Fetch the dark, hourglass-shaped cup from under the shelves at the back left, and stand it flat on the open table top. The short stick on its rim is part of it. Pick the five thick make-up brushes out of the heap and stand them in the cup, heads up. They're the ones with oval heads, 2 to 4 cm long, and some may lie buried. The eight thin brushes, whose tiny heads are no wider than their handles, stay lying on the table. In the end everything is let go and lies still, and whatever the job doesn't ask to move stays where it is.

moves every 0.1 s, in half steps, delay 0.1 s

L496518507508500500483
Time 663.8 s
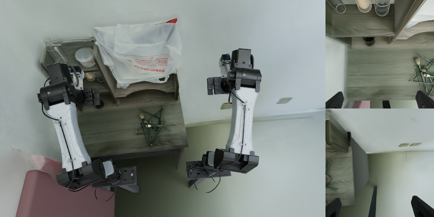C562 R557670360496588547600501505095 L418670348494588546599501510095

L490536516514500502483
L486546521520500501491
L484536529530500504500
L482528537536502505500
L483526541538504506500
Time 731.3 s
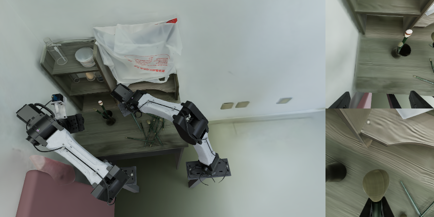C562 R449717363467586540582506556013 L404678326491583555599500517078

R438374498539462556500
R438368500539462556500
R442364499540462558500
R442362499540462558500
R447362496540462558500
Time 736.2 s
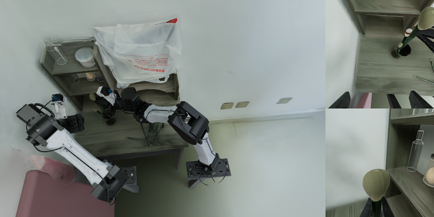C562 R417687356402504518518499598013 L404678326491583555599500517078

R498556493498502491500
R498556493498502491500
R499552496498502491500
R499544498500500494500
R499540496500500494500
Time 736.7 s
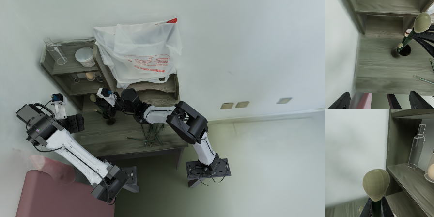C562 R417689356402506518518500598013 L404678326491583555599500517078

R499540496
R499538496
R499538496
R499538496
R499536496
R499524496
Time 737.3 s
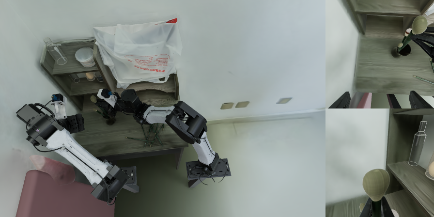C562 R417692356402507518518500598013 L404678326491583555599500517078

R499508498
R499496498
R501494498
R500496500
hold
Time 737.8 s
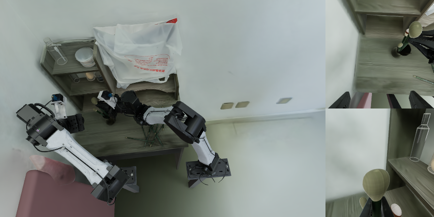C562 R417695355402508518518499598013 L404678326491583555599500517078

hold
R500498500500500500519
R500498500500500500519
R500498500500500500512
hold
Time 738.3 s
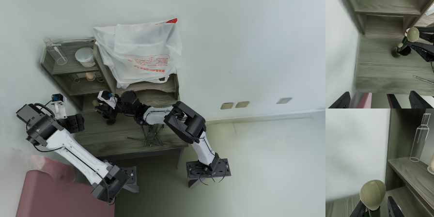C562 R417695355402508518518499598031 L404678326491583555599500517078

hold
hold
R531492494498502499500
R559486489
R561480489
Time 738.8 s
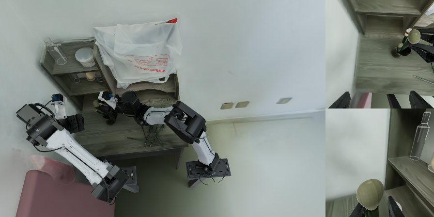C562 R418697354402510518518500598031 L404678326491583555599500517078

R561466489489512501500
R562470492480522499500
R564496486469528492500
R556512490462534488500
R549526488457534484500
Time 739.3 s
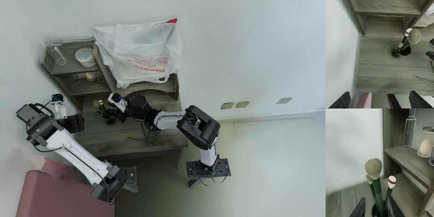C562 R430695351405515526528508596031 L404678326491583555599500517078

R549536488455536482500
R554540490453538481500
R556540490453540481500
R556538490453540481500
R557540488454540479500
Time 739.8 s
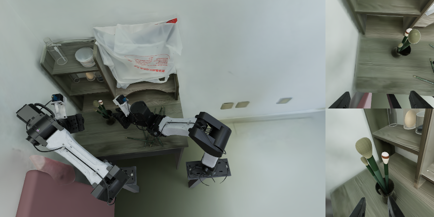C562 R438700347413531539547526584031 L404678326491583555599500517078

R559544489454540479500
R561544487454540479500
R562542485456540480500
R560536485456540480500
R558528484457540482500
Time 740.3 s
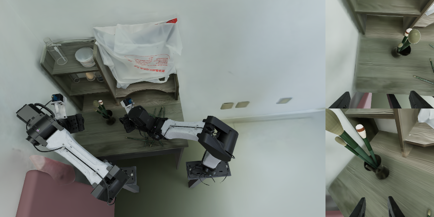C562 R447708343428553545567538563031 L404678326491583555599500517078

R556522484457542482500
R556518484459542485500
R558518482459542485500
R561520481459542483500
R561520481457540482500
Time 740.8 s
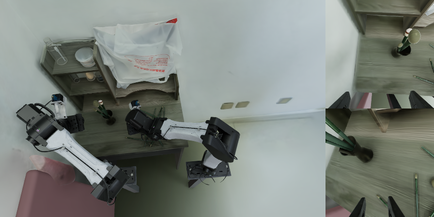C562 R455715339445571544583542536031 L404678326491583555599500517078

R560518479459540483500
R560522477458540480500
R561528475456540480500
R561532473454540479500
R559538472456536480500
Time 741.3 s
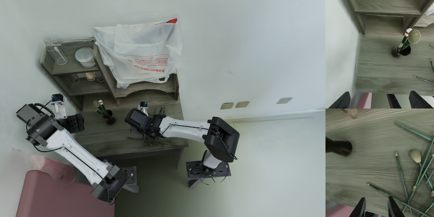C562 R464718335460584536591540507031 L404678326491583555599500517078

R557536474458534479500
R551528478463530482500
R535516485473520486500
R532512488478518488500
R530510489480516489500
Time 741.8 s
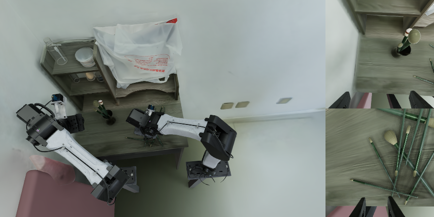C562 R470724331473593525594532485031 L404678326491583555599500517078

R529510491480516489500
R531510492480516489500
R531510492480516490500
R531508492480514490500
R525506492484510492500
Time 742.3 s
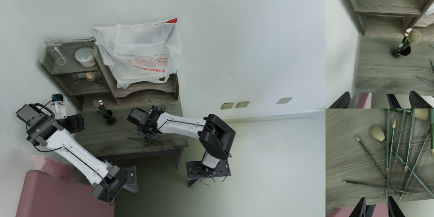C562 R473725331477595519593527476031 L404678326491583555599500517078

R520504493486508490500
R516502494490506491500
R514500495491504494500
R514498495493504494500
R514498495493504494500
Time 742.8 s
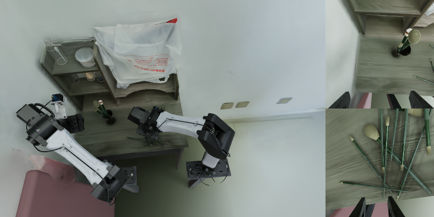C562 R474726330479596516593525473031 L404678326491583555599500517078

R513498497495504495500
R511500499495502497500
R507502498
hold
hold
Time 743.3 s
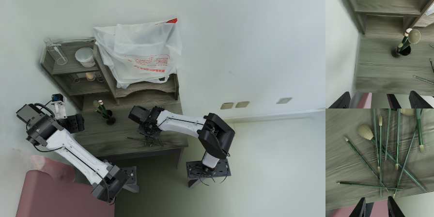C562 R476726330481597514593522470031 L404678326491583555599500517078

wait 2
R501524498
R502546492
R505548491
R501556496
R493548502
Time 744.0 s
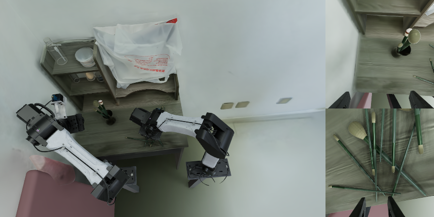C562 R477731329482598513593521470031 L404678326491583555599500517078

R491544504
R493542502
R493536502
R496532501
R498526499
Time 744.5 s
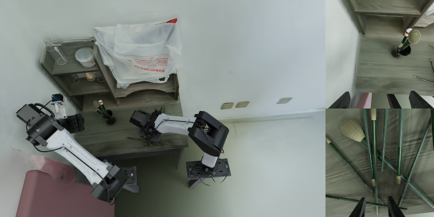C562 R476737330482597513593522470031 L404678326491583555599500517078

R500526500
R501526498
R502530499
R505526497
R504520499
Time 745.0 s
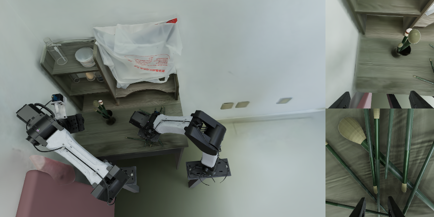C562 R474740331481597514593522470031 L404678326491583555599500517078

R502514499
R503512497
R505512497
R505510497
R505508497
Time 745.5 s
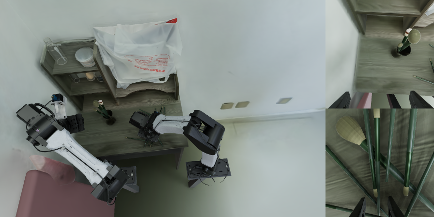C562 R474741331481597514593522470031 L404678326491583555599500517078

R503508497
R505510495
R505508497
R505506497
hold
hold
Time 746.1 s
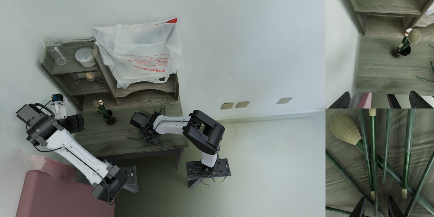C562 R475742331481597513593522470031 L404678326491583555599500517078

hold
R500500500502500499494
R500500500502500499494
R502500501502500499488
R502500501502500499488
R500500500502500499488
R499498502502500501491
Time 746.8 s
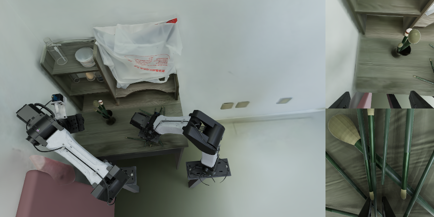C562 R475742330481597513593522470014 L404678326491583555599500517078

R499498502502502501493
R499498504502502501495
hold
hold
hold
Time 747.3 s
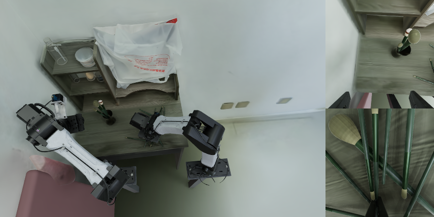C562 R475742331481597514593522470003 L404678326491583555599500517078

R500498500500500500504
R508496502504500499500
R515494504507500498500
R524490517518500494500
R531484531525500490500
R529480539532500488500
R524478542535498486500
R522476541535498486500
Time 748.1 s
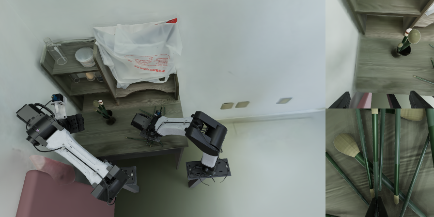C562 R478741334485596525593522472003 L404678326491583555599500517078

R522474543535498486500
R500458556519486493500
R478440567503476497500
R445444560485466502500
R424466544472460505500
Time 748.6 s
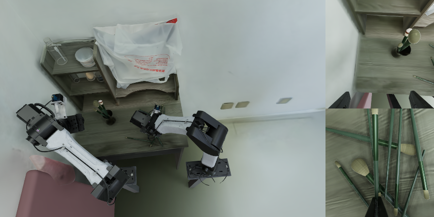C562 R478735344488592536596521479003 L404678326491583555599500517078

R419506509458452501500
R423528492453450498500
R448520484463460500500
R454512488466466503500
R457506489468468504500
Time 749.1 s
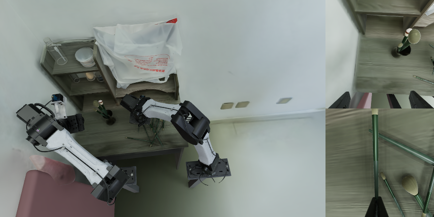C562 R463736350482597516598519496003 L404678326491583555599500517078

R452506495469470506500
R462508494476476506500
R485514488481484503500
R495516488487490503500
R496516493489492503500
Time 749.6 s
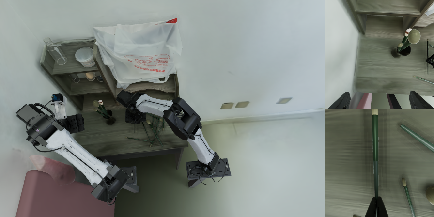C562 R456739350479598502598520506003 L404678326491583555599500517078

R495512497491494504500
R497516497493496504500
R499518498493496504500
R499520498493498504500
R499524498493498502500
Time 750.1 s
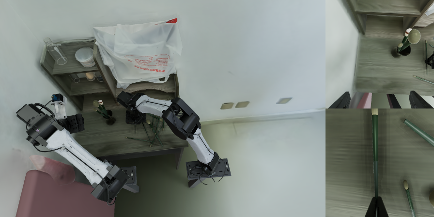C562 R456741349480598500598520507003 L404678326491583555599500517078

R498522499493498502500
R498516499493498502500
R499512498493498504500
R499508498495498505500
R499508498495498505500
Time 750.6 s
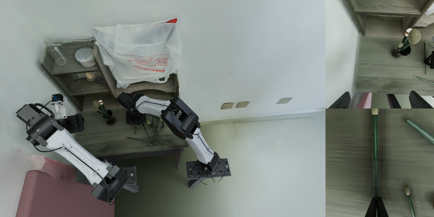C562 R456743349480598500598520507003 L404678326491583555599500517078

R499506498495498503500
R499504498495498503500
R499504498
R501504496
R501504496
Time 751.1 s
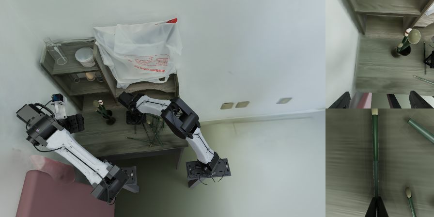C562 R456743350478598499597522507003 L404678326491583555599500517078

R501504496
R501504496
R501504496
R501504496
R501504498
hold
R501504498498500499526
R501502498498500499526
R507504498499500496517
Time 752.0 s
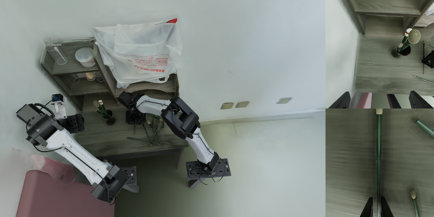C562 R454742349475597498596525508020 L404678326491583555599500517078

R517510498500500492500
R517510498500500492500
R517510498500500492500
R519494499500500492500
R519480497500500492500
R523452498500500492500
R520426501
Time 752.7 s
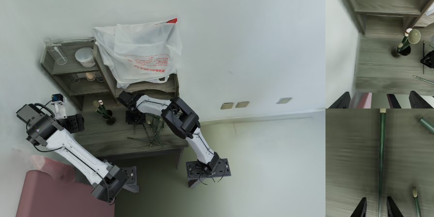C562 R455742349477597496597524508029 L404678326491583555599500517078

R521414514502488494500
R521406528503476495500
R526414536504464493500
R535438530502460486500
R529464516499466487500
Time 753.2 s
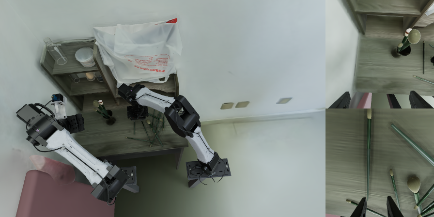C562 R461732351487599491598514517029 L404678326491583555599500517078

R528470512499468487500
R522466512500470492500
R515460521503472495500
R511460522504478499500
R510462517504480499500
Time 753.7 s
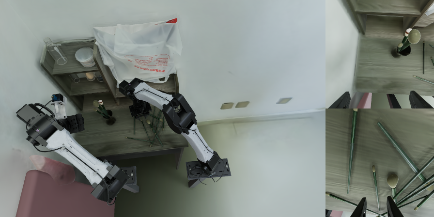C562 R468731352501599485594504534029 L404678326491583555599500517078

R509464515502480499500
R506464516503478497500
R506466518503478497500
R506468516504482499500
R505470512506488502500
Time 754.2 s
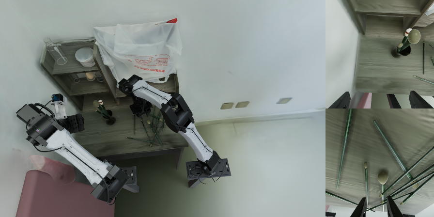C562 R471730354510598483589499546029 L404678326491583555599500517078

R499470510507494506500
R493472513506496508500
R488472513508498510500
R488472513508500510500
R486472515508500510500
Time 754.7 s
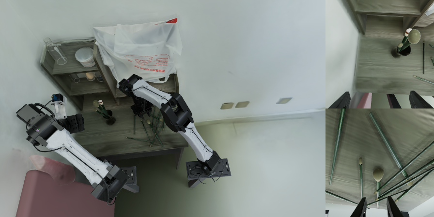C562 R473729353514598483587497550029 L404678326491583555599500517078

R486474513508500510500
R489478510506500508500
R495486505505500505500
R495486503505500505500
R495486503503500505500
R495486503503500505500
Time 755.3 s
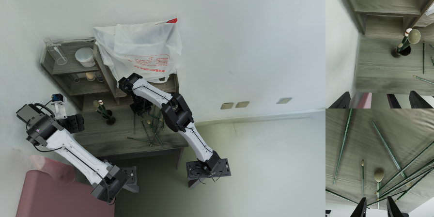C562 R472728355511598485587498550029 L404678326491583555599500517078

R495490503
R498494501
R498496501
hold
hold
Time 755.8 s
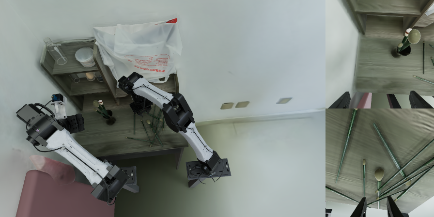C562 R471726355509599486587499550029 L404678326491583555599500517078

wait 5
R508526494509502505500
R514548487518502509500
R511544489518502509500
R492540508518502511500
R476542520516502510500
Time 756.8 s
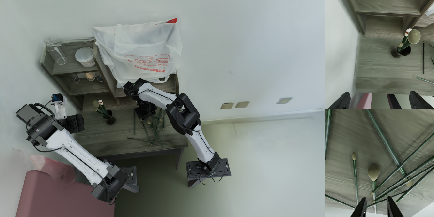C562 R476731352508599489587499550029 L404678326491583555599500517078

R484550512509502505500
R493538504506502502500
R493534502
R498536501
R499536498
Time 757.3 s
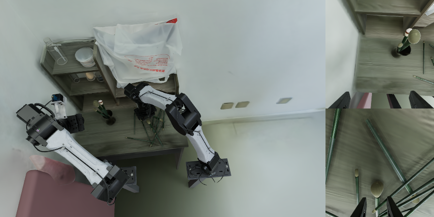C562 R474736354503600493587501550029 L404678326491583555599500517078

R501532498
R501532496
R501534496
R503538495500502494500
R503534495500502494500
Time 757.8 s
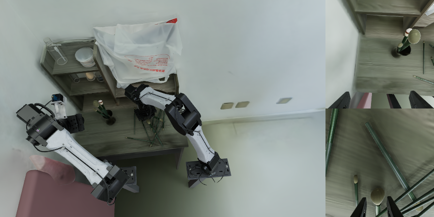C562 R473739354501600495587502550029 L404678326491583555599500517078

R503530495500502494500
R505528497498502491500
R505526495498502491500
R505526495498502491500
R505526495498502491500
R505526495498502491500
R505526495498502491500
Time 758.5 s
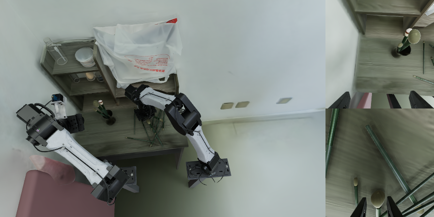C562 R473740355501600495587502549029 L404678326491583555599500517078

R503524495498500493500
R503518495
R501508496
hold
hold
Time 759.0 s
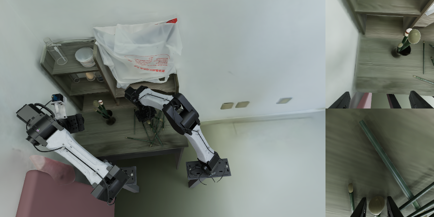C562 R474743354504600495587499549029 L404678326491583555599500517078

hold
R501502498500500500494
R501502498500500500494
R501502498498500499488
R501500498498500499488
R501500498500500500489
R501500498500500500492
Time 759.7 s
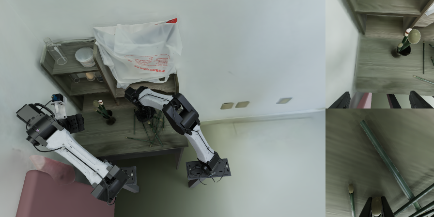C562 R473743354504600495587499549012 L404678326491583555599500517078

R501500498500500500494
R501500498500500500494
R501500498500500500495
R501500498500500500495
R497482503509500505504
R492462506520500511500
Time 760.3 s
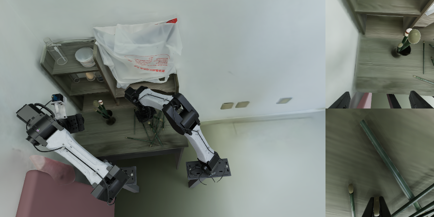C562 R473743354504600495587499549009 L404678326491583555599500517078

R484442512532500519500
R473422522541500523500
R449410544544502528500
R433412559544502528500
R420432566533502523500
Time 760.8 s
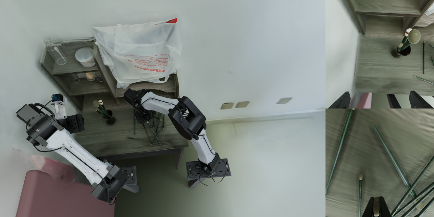C562 R471736354497599510587498550009 L404678326491583555599500517078

R413442572526502517500
R426456561517502513500
R445452545514502510500
R461434529514500508500
R463410521522496518500
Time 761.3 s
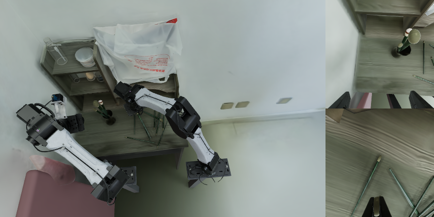C562 R458728364488597522587500550009 L404678326491583555599500517078

R461398514528490526500
R470400502532486533500
R470386502539482541500
R466378503543480549500
R456376509546480552500
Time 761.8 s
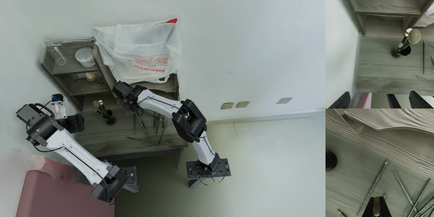C562 R455718362476592532583503555009 L404678326491583555599500517078

R452380510546480554500
R450380508546478554500
R451378506546478554500
R450370503545476555500
R448364501545476557500
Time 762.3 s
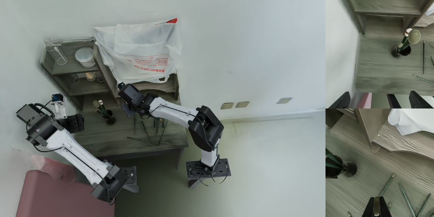C562 R451706360453576545575509565009 L404678326491583555599500517078

R451362499547474558500
R453362496547474558500
R456360494547474558500
R457356491547476558500
R457352489546476560500
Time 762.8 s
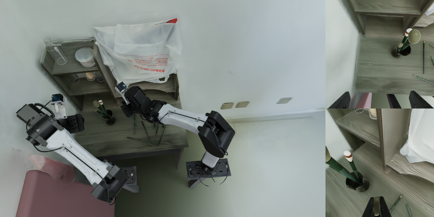C562 R447695359432553550564512576009 L404678326491583555599500517078

R460350485546474560500
R465348484547474558500
R468348481549474558500
R474346481549476558500
R483366485539482548500
